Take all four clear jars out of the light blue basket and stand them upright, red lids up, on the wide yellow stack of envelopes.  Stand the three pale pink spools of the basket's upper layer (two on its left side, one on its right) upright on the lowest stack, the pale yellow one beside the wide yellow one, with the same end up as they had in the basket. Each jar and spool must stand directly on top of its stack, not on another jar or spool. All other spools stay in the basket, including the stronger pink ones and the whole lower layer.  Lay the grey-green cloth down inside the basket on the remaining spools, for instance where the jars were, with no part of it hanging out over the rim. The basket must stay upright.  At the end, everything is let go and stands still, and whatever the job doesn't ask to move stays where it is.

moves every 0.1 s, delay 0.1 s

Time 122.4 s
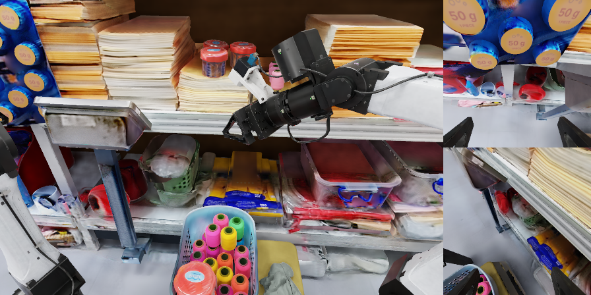C532 R504566377433556549560502580080 L361566393508555583600494494094

R458521419505455507500
R462519416505455509500
R470520414505456510500
R477521414504457511500
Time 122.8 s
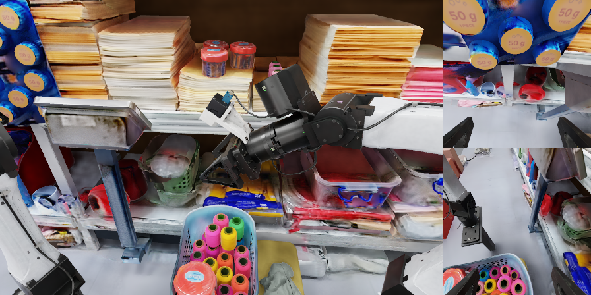C532 R491576353416552516519502598081 L361566393508555583600494494094

R486524417504459512500
R492528421504462512500
R499534437503470510500
R503537451502478509500
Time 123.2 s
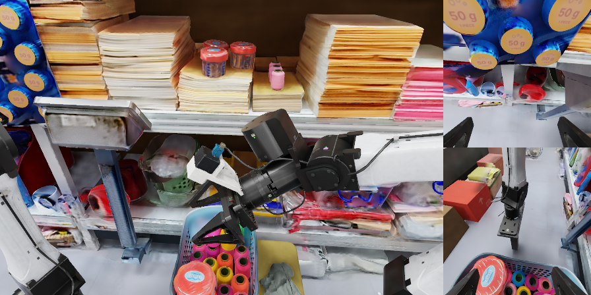C532 R485589329414547482481501598081 L361566393508555583600494494094

R506536471500487504500
R508535482498492500500
R505521489498495500500
R504511491499496501500
